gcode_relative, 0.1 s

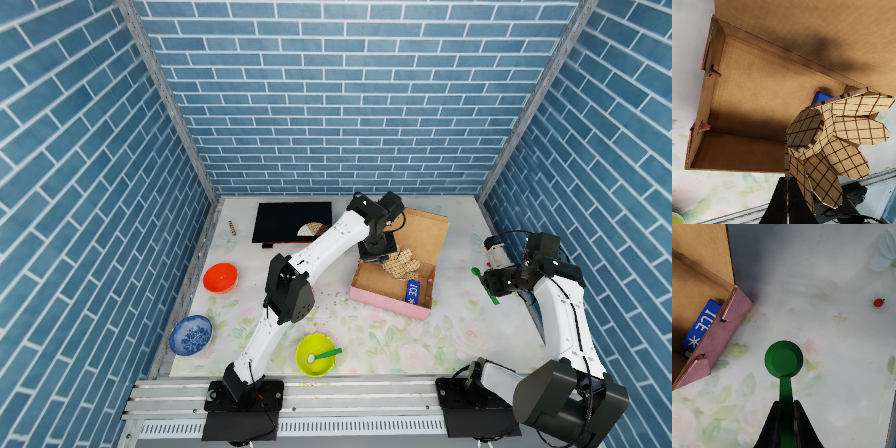R 248 -357 181, 45 12 -88, 25 -97 -1, 11. L 319 -74 178, 5 -30 -95, 6 -95 30, 2. Camera -135 77 889, 64 -2 -77, -1 -100 1

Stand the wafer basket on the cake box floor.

T1 G91 G1 X0.0 Y0.0 Z0.0 A0.0 B0.0 C0.0 S0.0
T2 G91 G1 X-0.2 Y0.0 Z-10.4 A0.0 B0.0 C0.0 S0.0
